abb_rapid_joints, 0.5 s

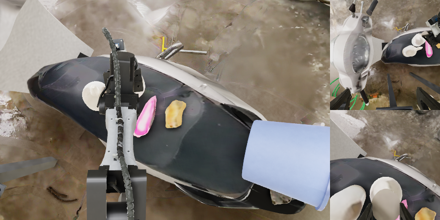R joints 27 127 79 -10 2 -9, 466 -3 991, 49 21 -84, 55 -83 12, 37. L joints 12 77 99 -84 6 12, 275 271 1321, 48 -1 -87, -3 -100 -1, 93. Camera 280 -104 1853, 16 -6 -99, 44 -89 13
T_ROB_R: MoveAbsJ [26.6,127.4,79.4,-9.5,1.8,-9.3], vmax, fine, tool0;
T_ROB_R: g_MoveTo 37.5;
T_ROB_L: MoveAbsJ [12.2,76.7,99.0,-84.0,6.3,12.4], vmax, fine, tool0;
T_ROB_L: g_MoveTo 93.2;

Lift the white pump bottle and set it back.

T_ROB_R: MoveAbsJ [26.5,130.1,77.1,-5.3,1.8,-9.5], vmax, fine, tool0;
T_ROB_R: g_MoveTo 0.0;
